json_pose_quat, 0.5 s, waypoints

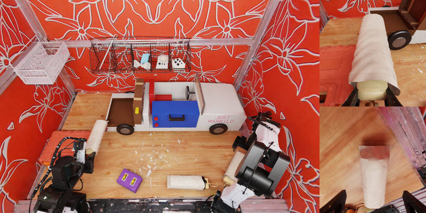R 221 -460 91, -4 2 -100, -61 -79 1, 86. L 208 282 143, 88 -8 -47, -10 -100 -1, 34. Camera -127 -54 874, 65 1 -76, 0 -100 -1
{"right": {"position": [0.221, -0.460, 0.091], "rotation": [0.001, -0.946, 0.324, 0.023], "gripper": 0.086}, "left": {"position": [0.208, 0.282, 0.143], "rotation": [0.020, 0.857, -0.045, 0.512], "gripper": 0.034}}

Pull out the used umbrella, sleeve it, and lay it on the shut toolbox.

{"right": {"position": [0.222, -0.459, 0.091], "rotation": [0.004, -0.946, 0.323, 0.022], "gripper": 0.087}, "left": {"position": [0.225, 0.355, 0.158], "rotation": [-0.111, 0.817, 0.177, 0.538], "gripper": 0.000}}
